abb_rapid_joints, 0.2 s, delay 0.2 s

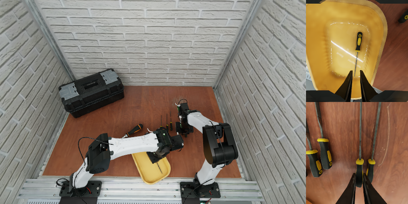R joints 12 99 59 -41 3 11, 320 -250 28, 14 -2 -99, -1 -100 2, 15. L joints -72 125 108 -76 -7 -106, 147 -80 83, 9 9 -99, 55 -83 -3, 18. Camera -112 -55 888, 62 -1 -79, 1 -100 1
T_ROB_R: MoveAbsJ [11.8,98.8,59.1,-41.3,2.8,11.5], vmax, fine, tool0;
T_ROB_R: g_MoveTo 15.0;
T_ROB_L: MoveAbsJ [-72.4,125.3,108.2,-76.3,-7.2,-105.8], vmax, fine, tool0;
T_ROB_L: g_MoveTo 17.7;

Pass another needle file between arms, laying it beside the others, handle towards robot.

T_ROB_R: MoveAbsJ [11.5,99.6,56.7,-37.1,1.3,11.4], vmax, fine, tool0;
T_ROB_R: g_MoveTo 0.0;
T_ROB_L: MoveAbsJ [-73.4,127.1,104.9,-71.4,-10.6,-106.4], vmax, fine, tool0;
T_ROB_L: g_MoveTo 17.8;
